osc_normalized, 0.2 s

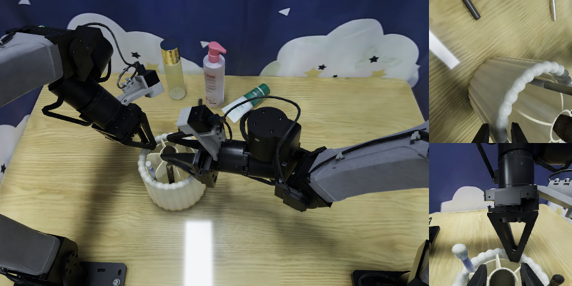R 204 126 158, 21 97 -13, 98 -20 3, 35. L 240 183 117, -8 -54 -84, -50 -70 50, 24. Camera -73 36 616, 53 2 -85, 3 -100 -1

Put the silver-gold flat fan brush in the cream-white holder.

[-0.016, -0.069, 0.028, -0.004, 0.002, -0.001, 0.21, 0.000, 0.000, 0.000, 0.000, 0.000, 0.000, 0.57]
